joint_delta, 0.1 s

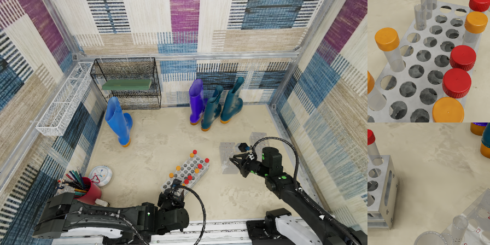R joints 8 52 23 -2 -32 -19, 270 -172 143, 62 63 -46, 71 -70 0, 14. L joints -89 58 27 -23 -53 -46, 138 86 124, 79 -34 -51, -41 -91 -4, 35. Camera -107 58 887, 63 -1 -78, -3 -100 -1

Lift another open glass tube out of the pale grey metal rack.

R506510486526499499496 L511508471557523516501
